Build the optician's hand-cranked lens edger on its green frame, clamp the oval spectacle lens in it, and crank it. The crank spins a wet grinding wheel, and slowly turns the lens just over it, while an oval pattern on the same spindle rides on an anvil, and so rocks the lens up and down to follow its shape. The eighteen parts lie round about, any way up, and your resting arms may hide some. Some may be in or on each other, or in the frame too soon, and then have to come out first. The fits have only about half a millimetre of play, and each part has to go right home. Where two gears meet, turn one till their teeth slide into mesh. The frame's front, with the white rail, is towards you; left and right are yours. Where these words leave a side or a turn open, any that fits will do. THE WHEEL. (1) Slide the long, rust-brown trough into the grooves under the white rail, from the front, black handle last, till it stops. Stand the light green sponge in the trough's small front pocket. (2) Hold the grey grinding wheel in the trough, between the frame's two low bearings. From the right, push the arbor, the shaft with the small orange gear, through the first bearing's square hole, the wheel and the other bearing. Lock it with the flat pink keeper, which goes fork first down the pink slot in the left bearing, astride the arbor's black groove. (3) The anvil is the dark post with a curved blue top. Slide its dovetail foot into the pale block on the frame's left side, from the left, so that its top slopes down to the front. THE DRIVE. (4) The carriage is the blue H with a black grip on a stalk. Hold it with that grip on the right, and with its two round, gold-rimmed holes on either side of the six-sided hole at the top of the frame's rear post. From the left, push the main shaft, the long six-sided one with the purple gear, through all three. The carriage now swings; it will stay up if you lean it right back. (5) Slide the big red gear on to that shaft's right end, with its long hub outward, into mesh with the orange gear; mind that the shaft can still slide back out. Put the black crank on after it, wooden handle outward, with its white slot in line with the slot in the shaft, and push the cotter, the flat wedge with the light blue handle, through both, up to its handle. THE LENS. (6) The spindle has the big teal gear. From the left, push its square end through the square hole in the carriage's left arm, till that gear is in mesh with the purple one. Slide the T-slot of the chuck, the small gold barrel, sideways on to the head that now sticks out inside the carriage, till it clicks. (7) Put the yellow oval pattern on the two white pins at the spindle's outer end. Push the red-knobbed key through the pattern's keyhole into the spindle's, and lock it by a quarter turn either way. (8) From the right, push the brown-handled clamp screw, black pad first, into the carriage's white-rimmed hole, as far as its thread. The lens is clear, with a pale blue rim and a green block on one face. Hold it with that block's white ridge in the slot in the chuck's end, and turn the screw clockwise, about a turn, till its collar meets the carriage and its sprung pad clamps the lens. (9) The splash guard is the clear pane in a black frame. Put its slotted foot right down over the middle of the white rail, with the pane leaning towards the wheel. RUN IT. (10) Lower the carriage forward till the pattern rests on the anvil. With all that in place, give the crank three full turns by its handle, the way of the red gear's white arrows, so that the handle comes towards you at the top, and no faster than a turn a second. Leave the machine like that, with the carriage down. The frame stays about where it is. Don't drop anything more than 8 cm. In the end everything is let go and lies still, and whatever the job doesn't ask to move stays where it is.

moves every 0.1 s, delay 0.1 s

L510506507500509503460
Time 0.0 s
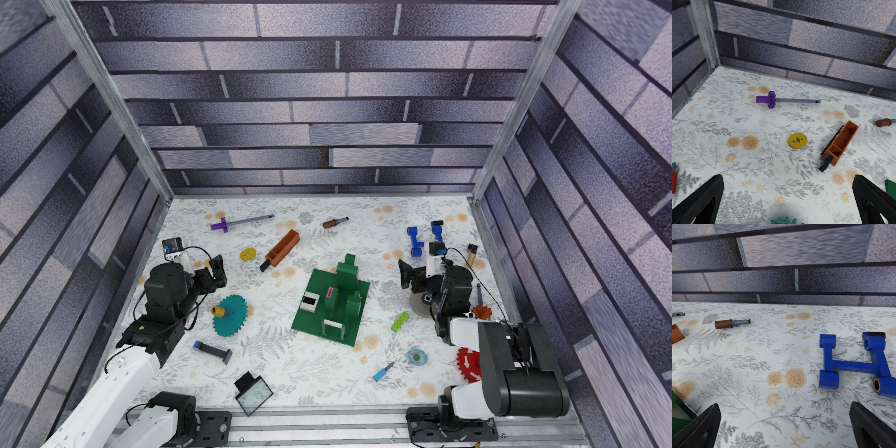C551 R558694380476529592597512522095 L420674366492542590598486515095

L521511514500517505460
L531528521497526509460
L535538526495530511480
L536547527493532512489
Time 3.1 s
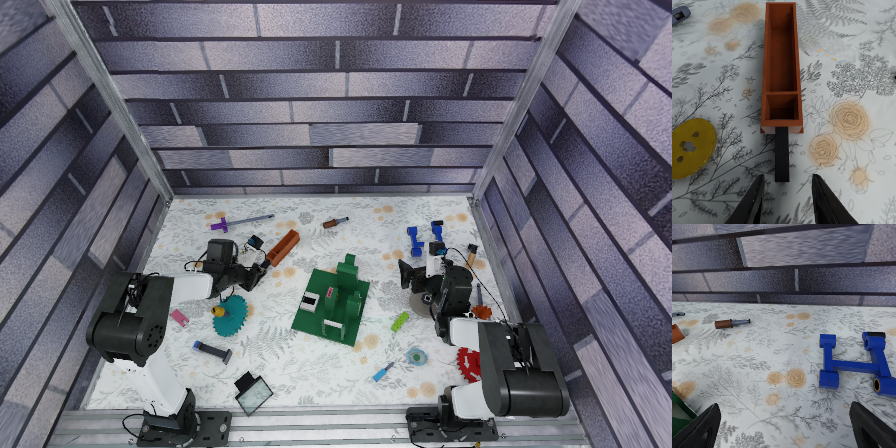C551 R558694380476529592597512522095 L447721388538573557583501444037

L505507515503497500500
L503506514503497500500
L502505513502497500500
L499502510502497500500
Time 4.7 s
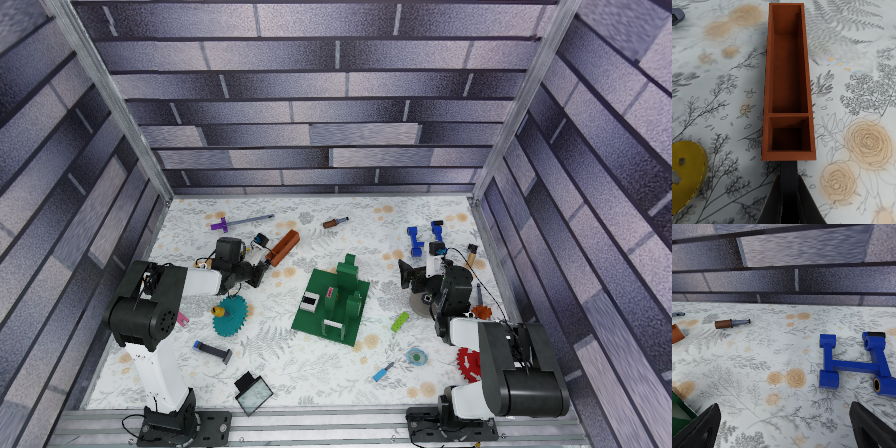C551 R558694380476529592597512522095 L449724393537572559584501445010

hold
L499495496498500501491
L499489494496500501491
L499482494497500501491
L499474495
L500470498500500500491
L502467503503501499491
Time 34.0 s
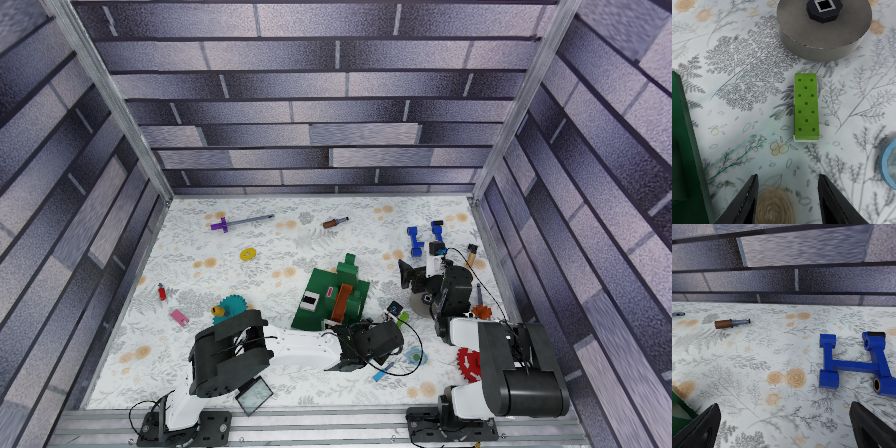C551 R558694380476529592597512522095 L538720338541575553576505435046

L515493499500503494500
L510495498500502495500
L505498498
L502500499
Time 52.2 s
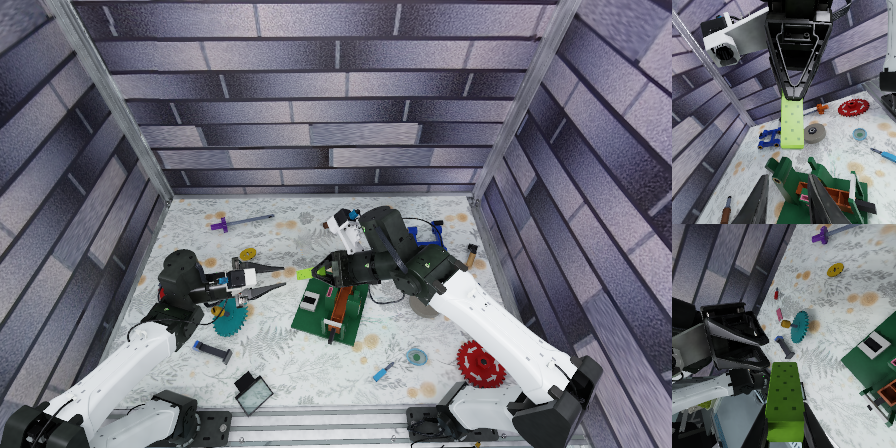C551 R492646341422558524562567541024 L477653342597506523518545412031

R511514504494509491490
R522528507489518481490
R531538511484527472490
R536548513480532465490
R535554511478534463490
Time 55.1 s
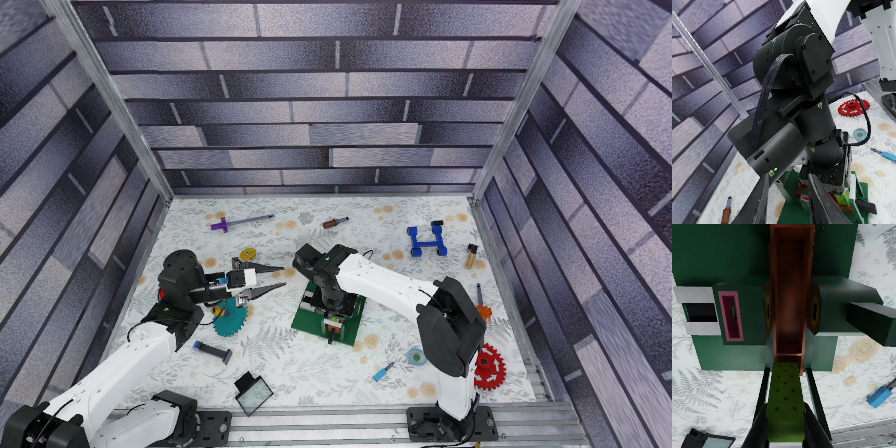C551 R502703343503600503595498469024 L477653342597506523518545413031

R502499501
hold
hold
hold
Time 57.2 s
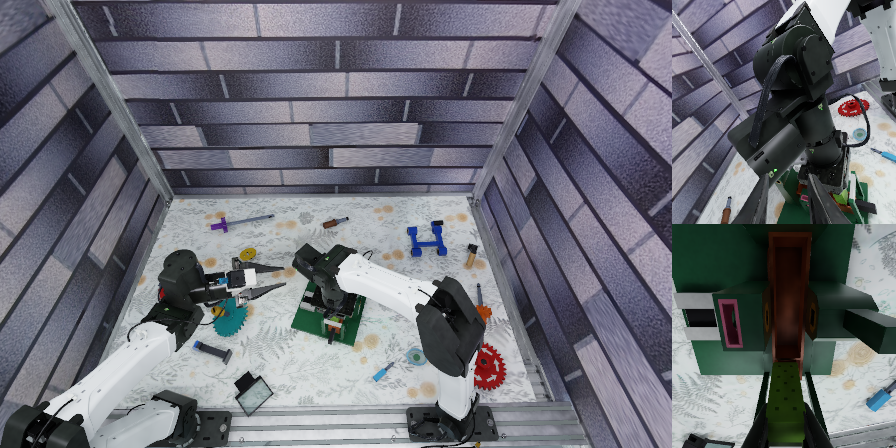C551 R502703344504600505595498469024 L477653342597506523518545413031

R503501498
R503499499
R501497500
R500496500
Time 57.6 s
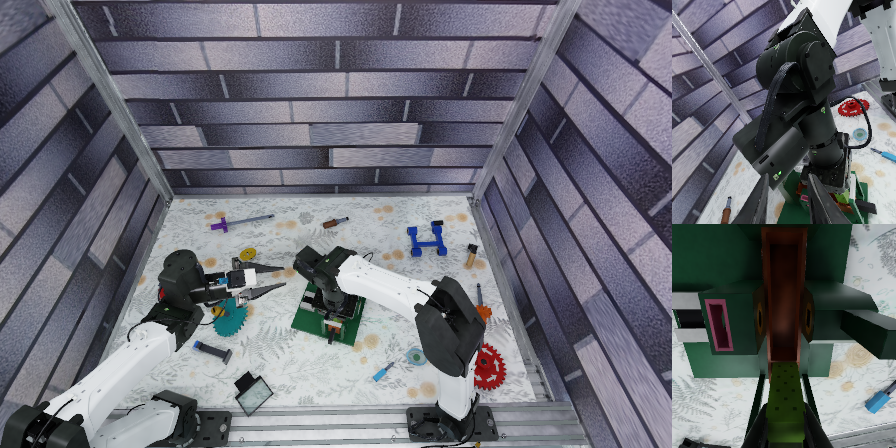C551 R503704343505600505595497469024 L477653342597506523518545413031

R500496501
R500498500
hold
hold
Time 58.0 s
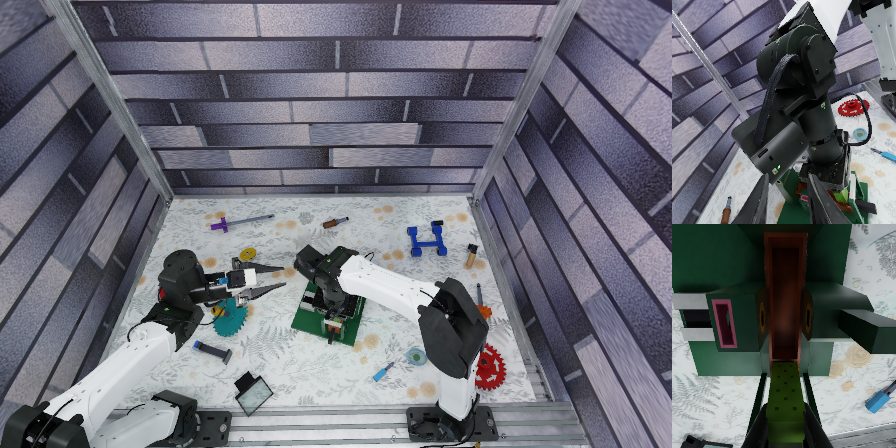C551 R503703344504600506595498469024 L477653342597506523518545413031

hold
R500501500
R500502501501500500490
R500503501
R500503500
hold
R498501501
R498501501
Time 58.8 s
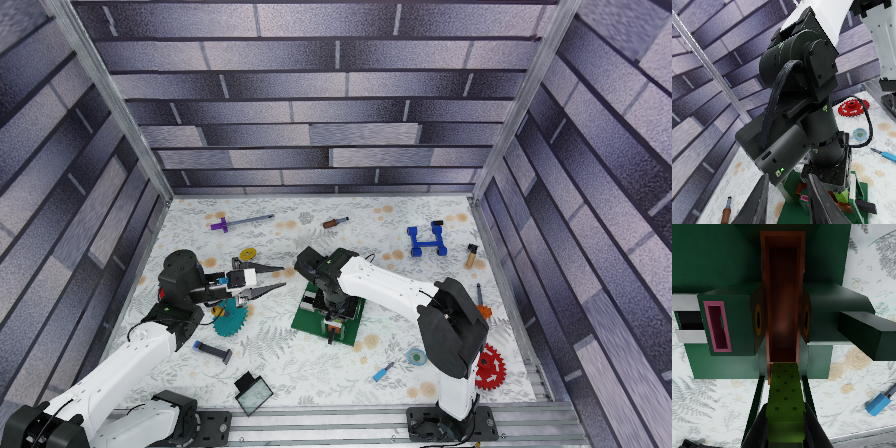C551 R503704344504600506595498469024 L477653342597506523518545413031

R498503500
R499504500
R499506500
R499507500
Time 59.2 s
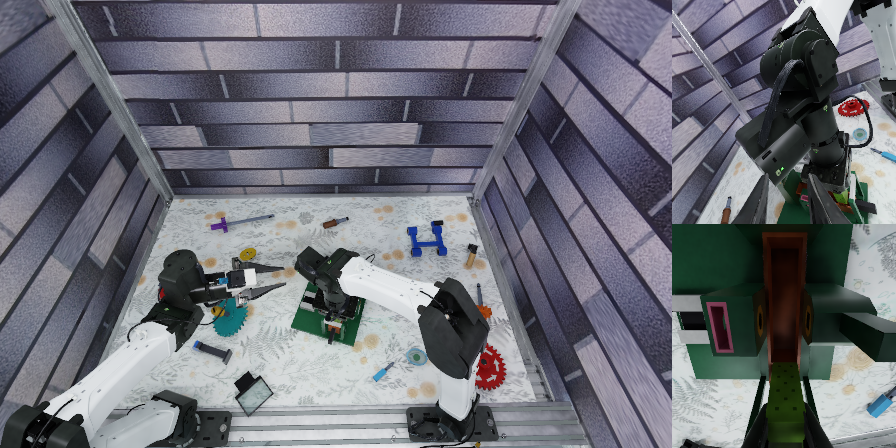C551 R503704344503600507595499469024 L477653342597506523518545413031

R499507500
R498508500
R498509500
R498510500
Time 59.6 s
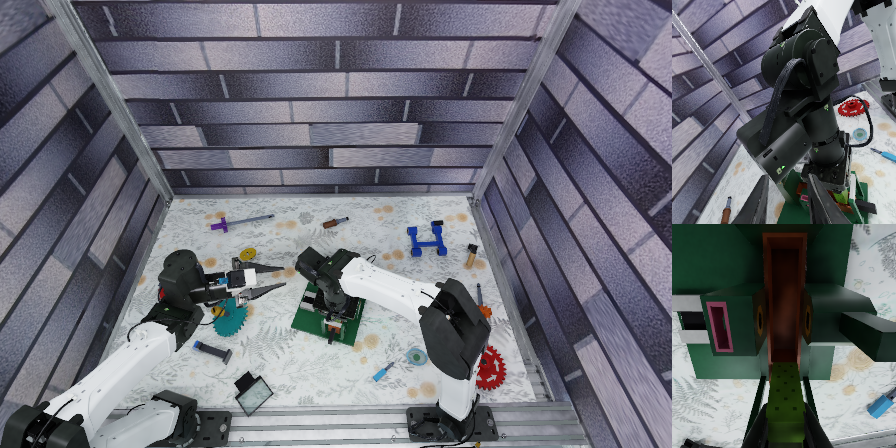C551 R503704344503600507595500469024 L477653342597506523518545413031

R498511500
R500500500
R500500500500500500490
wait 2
R501498499499500499490
R502496497
R499496498498500499490
R497495499
R497495499
R496497500
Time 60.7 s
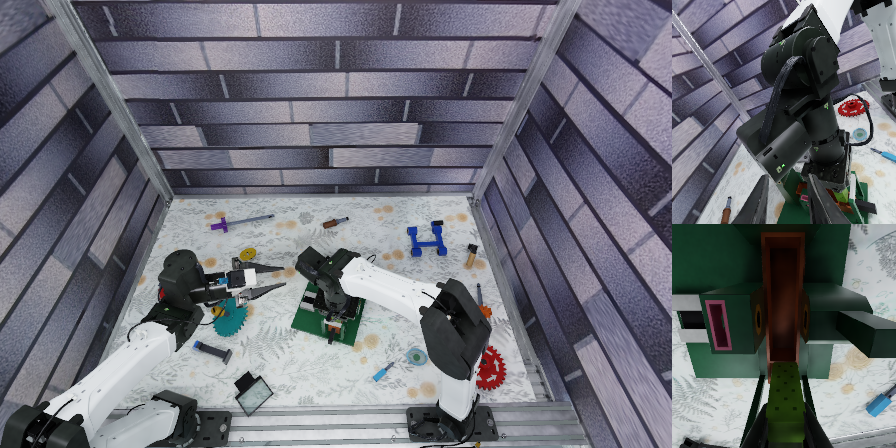C551 R503703344503600507595500469024 L477653342597506523518545413031

R497499499
R497499499
R497499500
R496499500
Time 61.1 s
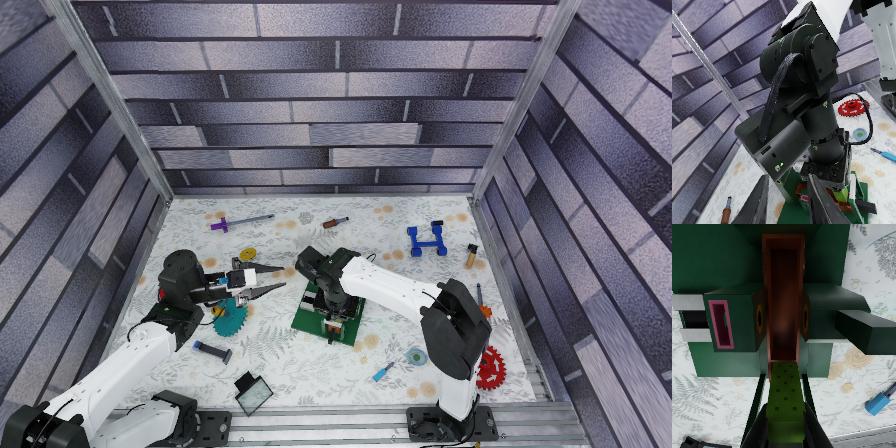C551 R503703343503600507595499469024 L477653342597506523518545413031

R497500500
R498503499
R499505497
R499504498
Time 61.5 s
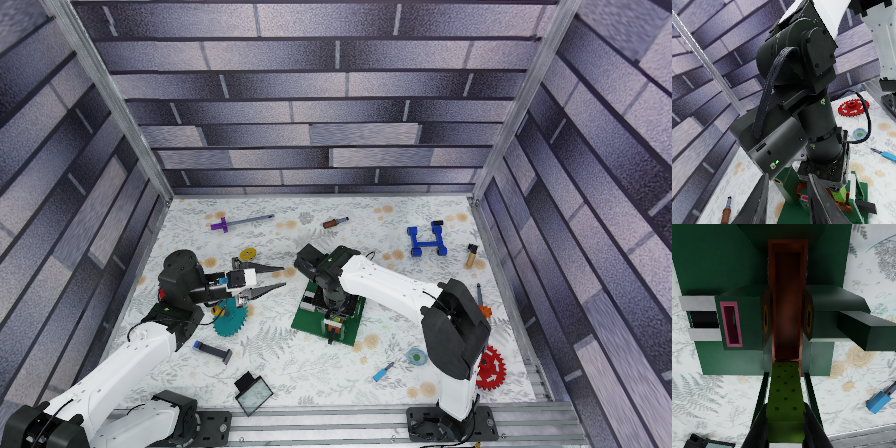C551 R502702344503600507595499469024 L477653342597506523518545413031

R499502498
hold
hold
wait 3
R499501499
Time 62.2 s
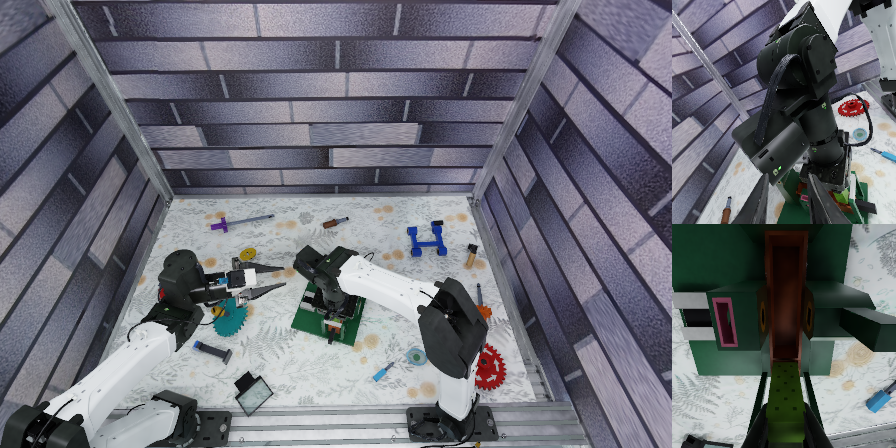C551 R502703343503600506595499469024 L477653342597506523518545413031

R499502499499500500490
R499502499
hold
hold
hold
hold
hold
hold
hold
hold
hold
R501500501
hold
hold
hold
hold
R502500501
R502501502
R502501501
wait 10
R500502500
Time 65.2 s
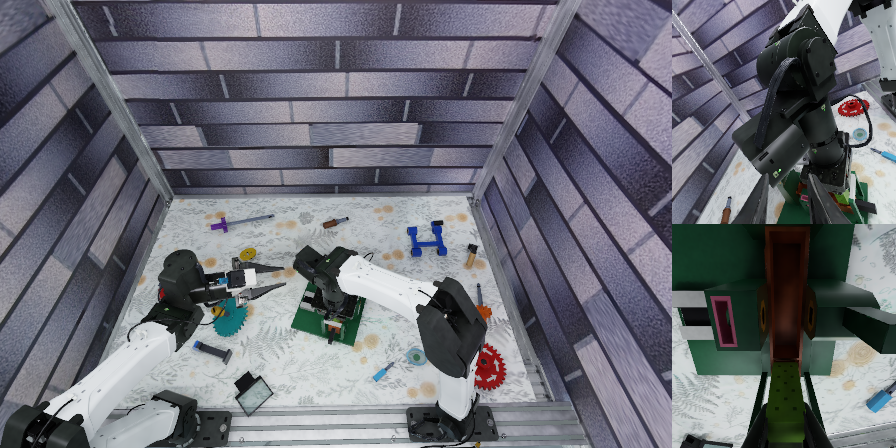C551 R502704343504600505595498469024 L477653342597506523518545413031

R500503500499500501490
R500503500
R500503500
R499503500499500500490
R499503500
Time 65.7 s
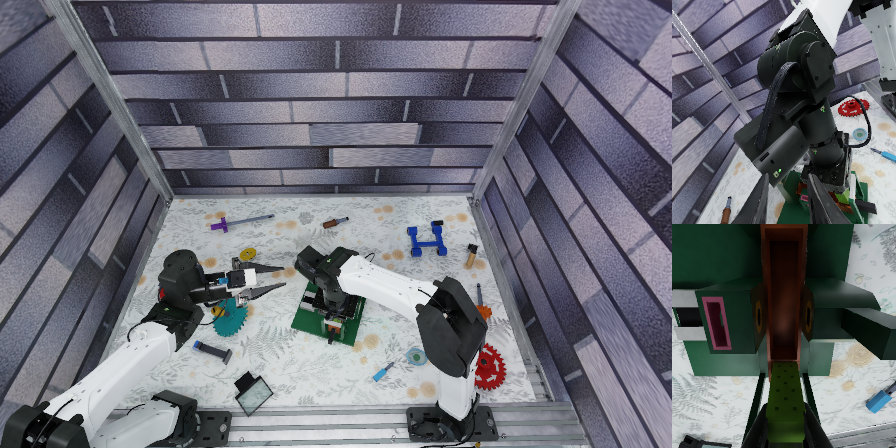C551 R502704343503600504595498469024 L477653342597506523518545413031

R499504500498500500490
R499505500
R499505500
R499505500498500501490
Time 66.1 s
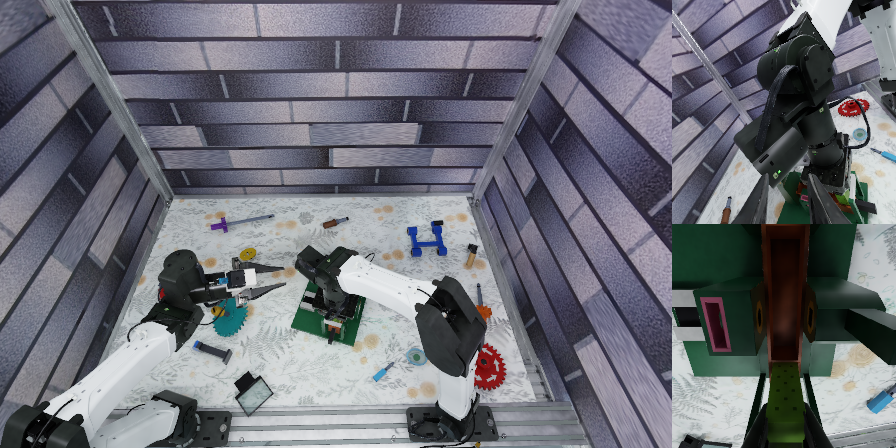C551 R502705343503600503595498469024 L477653342597506523518545413031

R499505500
R500506500
R500506500
R500506499
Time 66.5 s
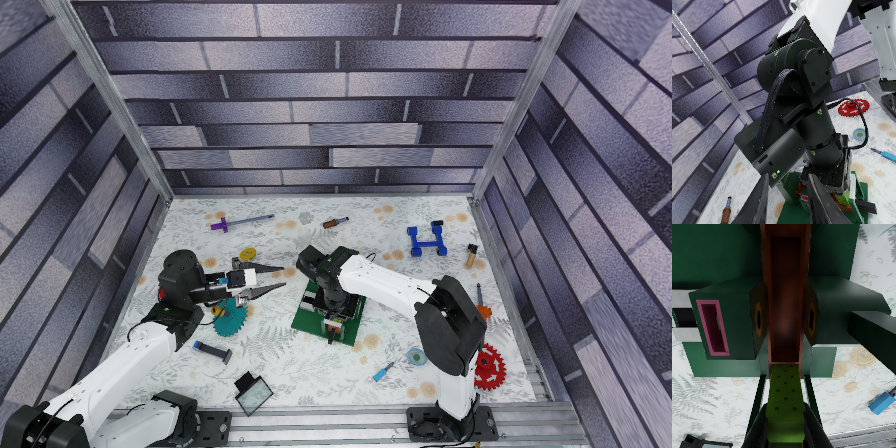C551 R502706343502600502595499469024 L477653342597506523518545413031

R499505500
R499505500
R499506500
R499508500
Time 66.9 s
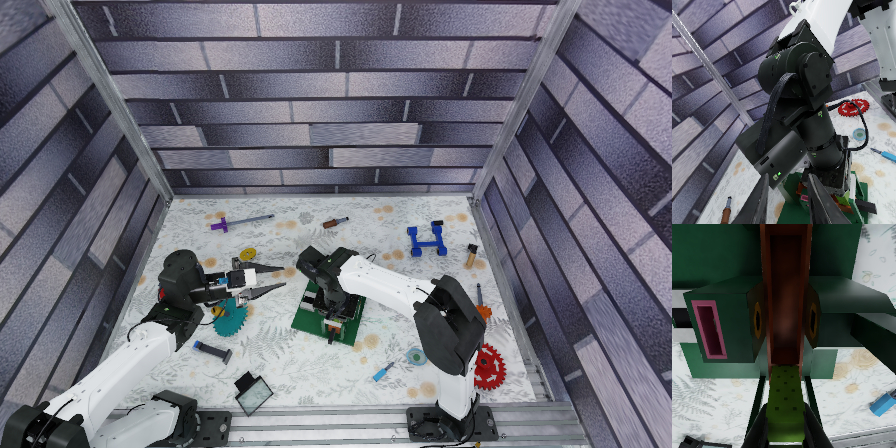C551 R502706343502600502595499469024 L477653342597506523518545413031

R499508500
R500508500
R500507500
R499507500
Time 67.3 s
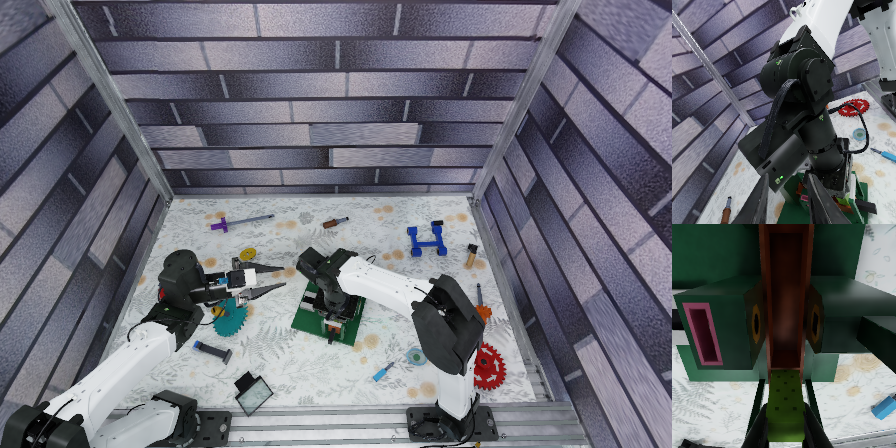C551 R502708343502600502595499469024 L477653342597506523518545413031

R499507500
R499508499
R500508499
R500509499
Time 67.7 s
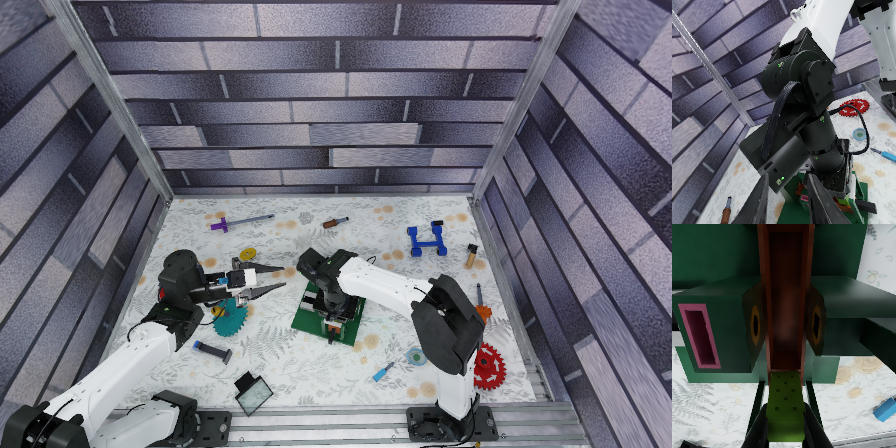C551 R502709343502600502595499469024 L477653342597506523518545413031

R500507499
R500507499
R500507499
R500506499
R500506499
R500506499
R500500500
R500500500500500500490
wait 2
R500500500500500500522
R500500500500500500522
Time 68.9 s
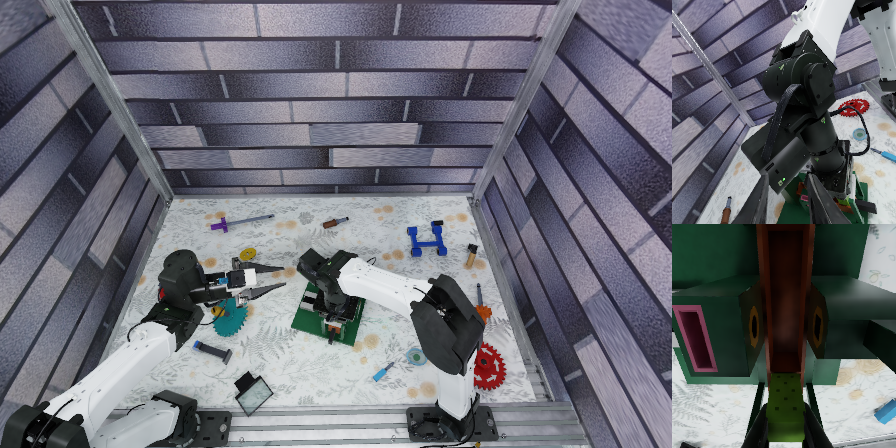C551 R502709343501600502595499469025 L477653342597506523518545413031

R500500500500500500519
hold
hold
hold
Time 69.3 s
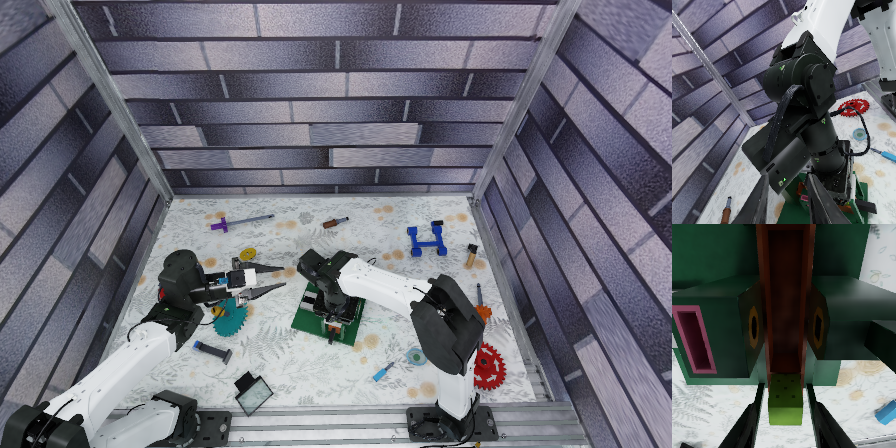C551 R502709343501600502595499469044 L477653342597506523518545413031

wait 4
R503487497499500498500
R507476493497500497500
R516464496497499497516
R524457500498498499516
R543457506499498500509
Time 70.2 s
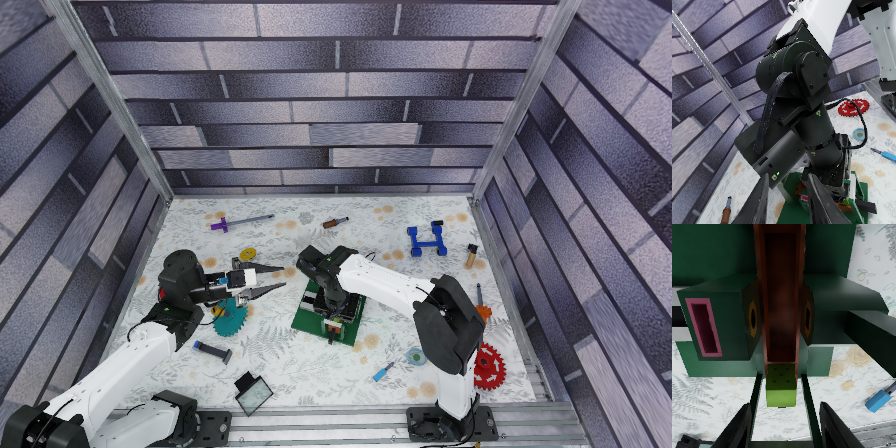C551 R505704343504600499595496470060 L477653342597506523518545413031

R556455510
R562457514501499502500
R564463514501499501500
R564477513501499501500
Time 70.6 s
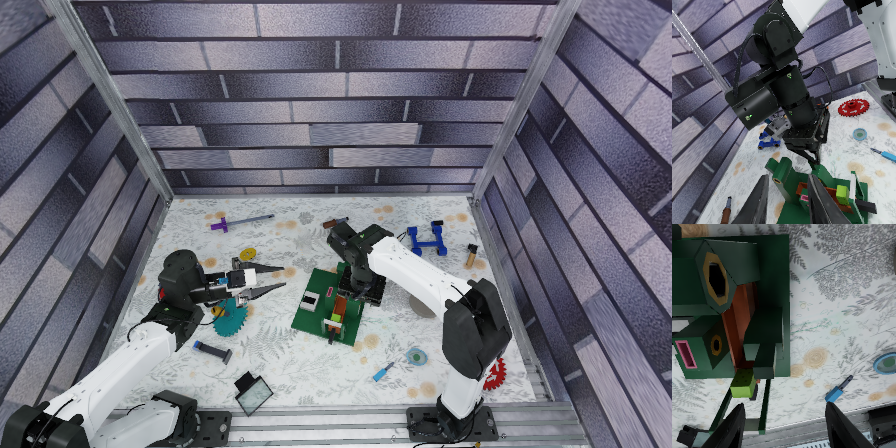C551 R523693351502600500594498465060 L477653342597506523518545413031

R564486513501498501500
R562501515503498501500
R559513518504498501500
R553523517504498501500
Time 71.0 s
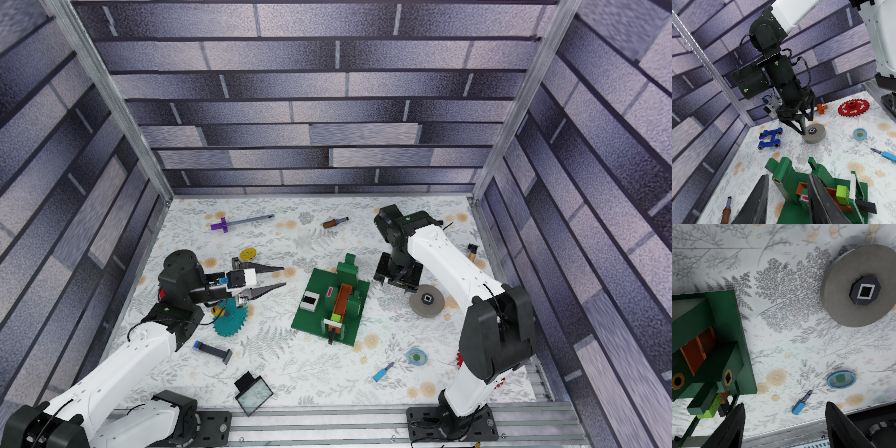C551 R546694356503600498592497460060 L477653342597506523518545413031

R548527519505499501500
R541526517505499501500
R536525515504499501500
R529523513502499501500
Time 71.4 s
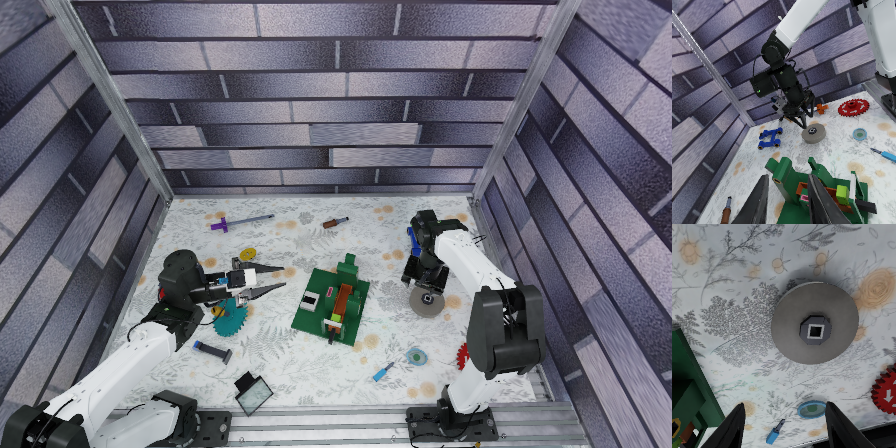C551 R562703360503600499590497457060 L477653342597506523518545413031

R524521511501499501500
R518516507501500501500
R514512503500501501500
R507506502
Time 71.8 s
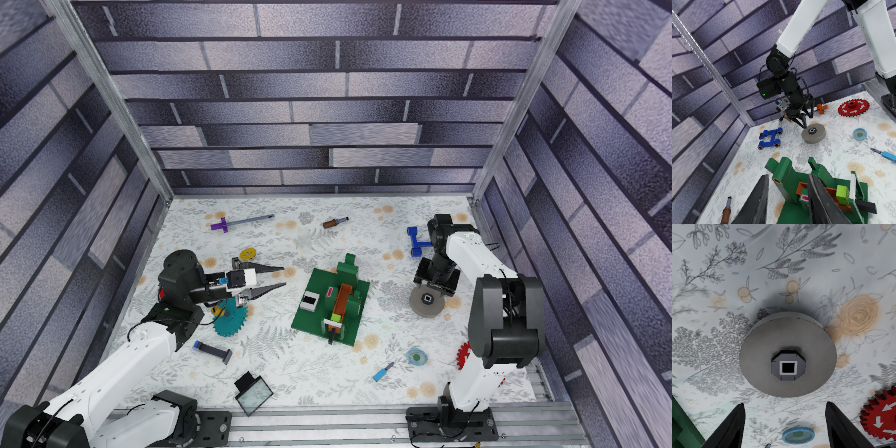C551 R570709362503600498589497455060 L477653342597506523518545413031

R502503501
hold
hold
hold
